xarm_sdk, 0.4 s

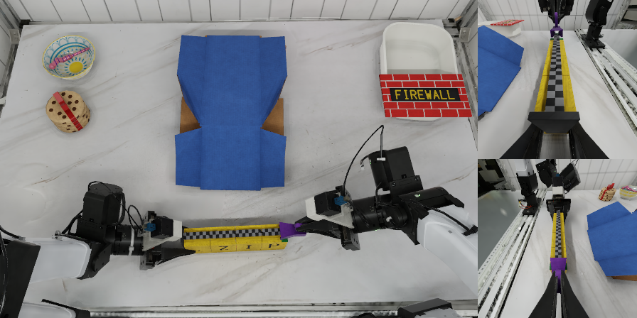R 183 -110 112, -5 89 -46, 100 4 -3, 7. L 173 105 29, 4 -93 -38, -100 -4 0, 35. Camera -7 6 846, 40 0 -91, -1 -100 0
right.set_servo_cartesian([183.3, -110.5, 111.7, -176.3, -62.9, 89.0])
right.set_gripper_position(61)
left.set_servo_cartesian([173.4, 105.1, 29.3, -179.7, -67.9, -87.9])
left.set_gripper_position(317)

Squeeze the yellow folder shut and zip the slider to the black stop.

right.set_servo_cartesian([182.2, -118.3, 105.1, -178.7, -61.8, 91.1])
right.set_gripper_position(0)
left.set_servo_cartesian([173.4, 105.0, 29.3, -179.8, -67.9, -87.8])
left.set_gripper_position(0)
